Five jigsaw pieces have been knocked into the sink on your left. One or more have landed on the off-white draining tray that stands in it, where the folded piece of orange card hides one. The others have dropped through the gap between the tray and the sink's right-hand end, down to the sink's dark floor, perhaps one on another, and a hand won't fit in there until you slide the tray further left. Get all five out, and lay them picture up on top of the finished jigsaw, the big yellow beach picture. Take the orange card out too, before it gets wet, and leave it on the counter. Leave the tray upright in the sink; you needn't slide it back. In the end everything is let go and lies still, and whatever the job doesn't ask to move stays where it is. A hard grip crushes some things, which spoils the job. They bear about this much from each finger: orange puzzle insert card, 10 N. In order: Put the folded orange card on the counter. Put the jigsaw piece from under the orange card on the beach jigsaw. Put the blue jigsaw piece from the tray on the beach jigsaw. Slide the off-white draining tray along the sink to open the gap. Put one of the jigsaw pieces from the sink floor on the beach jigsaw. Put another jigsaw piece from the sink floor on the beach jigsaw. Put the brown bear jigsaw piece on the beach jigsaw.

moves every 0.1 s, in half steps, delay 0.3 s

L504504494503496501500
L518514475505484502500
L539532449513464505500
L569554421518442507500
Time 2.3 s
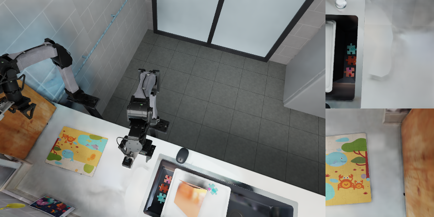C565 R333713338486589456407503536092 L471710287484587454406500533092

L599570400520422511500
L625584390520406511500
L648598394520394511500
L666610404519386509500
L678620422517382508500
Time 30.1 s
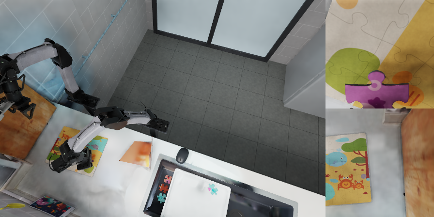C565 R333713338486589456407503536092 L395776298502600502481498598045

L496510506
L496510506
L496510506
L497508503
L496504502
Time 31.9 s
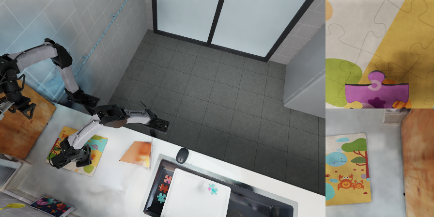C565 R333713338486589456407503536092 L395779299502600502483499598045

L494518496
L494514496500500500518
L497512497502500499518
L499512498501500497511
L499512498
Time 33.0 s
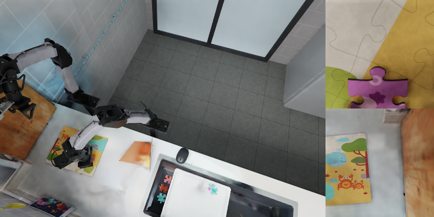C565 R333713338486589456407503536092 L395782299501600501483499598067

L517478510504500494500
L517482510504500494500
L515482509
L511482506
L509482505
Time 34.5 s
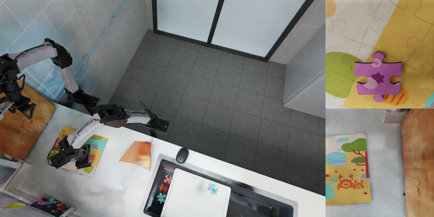C565 R333713338486589456407503536092 L395775299501600501483499599073

L499502494
L508502479500494500500
L521502456500488500500
L538504425500478500500
L561508398500468500500
L582516381502462499500
L602524372506458498500
L621532366506454498500
L644542363509448496500
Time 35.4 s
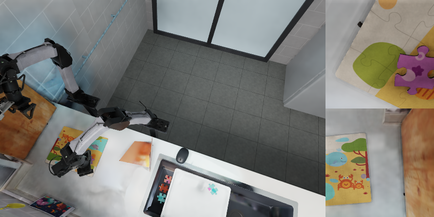C565 R333713338486589456407503536092 L402771284498600498469501595073

L670550367511446495500
L692550373512442497500
L713548388510440498500
L730548407511438500500
L743550427512438502500
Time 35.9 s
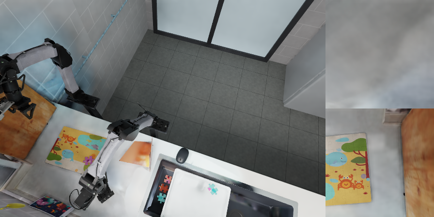C565 R333713338486589456407503536092 L433771253497600494436502577073

L752552449510438502500
L756554474510440504500
L756554500510440504500
L748554521509442507500
L736556545509444507500
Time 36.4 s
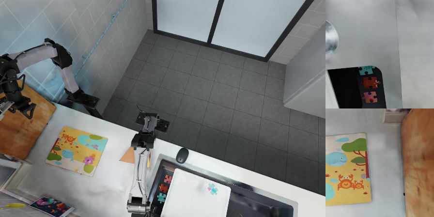C565 R333713338486589456407503536092 L487771235499600491408503539073

L720558563509448507500
L700558576508452509500
L678556581508456509500
L653556585507462510500
L625556579507466510500
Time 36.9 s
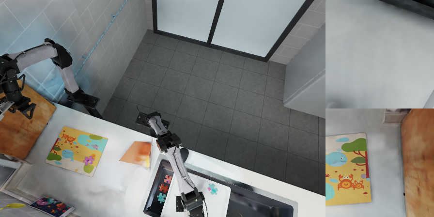C565 R333713338486589456407503536092 L540773242503599490400503498073

L594556573507474510500
L567554554507480510500
L536554535507488510500
L511552517507494510500
L497552508507498510500
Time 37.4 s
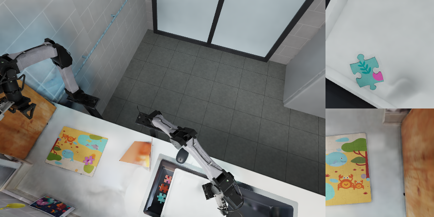C565 R333713338486589456407503536092 L569774259505599490404503474073

L493552505507500510500
L493552505507500510500
L493552505507500510500
L493552505507500510500
L493546505506500508500
L497532503503500507500
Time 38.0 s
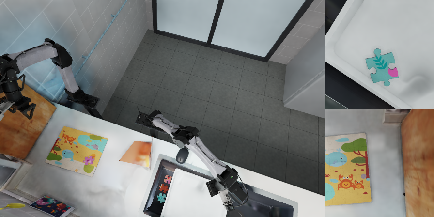C565 R333713338486589456407503536092 L571774260505599490404502472073

L499514503
L501506502
hold
hold
hold
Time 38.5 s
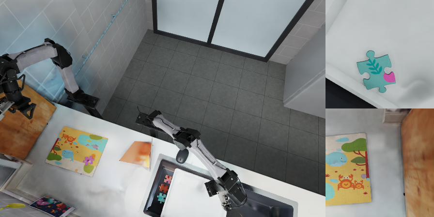C565 R333713338486589456407503536092 L570780260501600493404499472073

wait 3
L507526491
L517578478
L521602472
L521578472
L520526474492500492500
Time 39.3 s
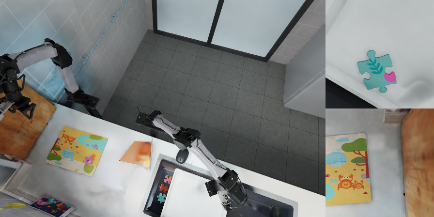C565 R333713338486589456407503536092 L570784261499600494404498472073

L521484478493500488500
L520478485493498490500
L518478486495498489500
L518478486495498489500
L517480489496498491500
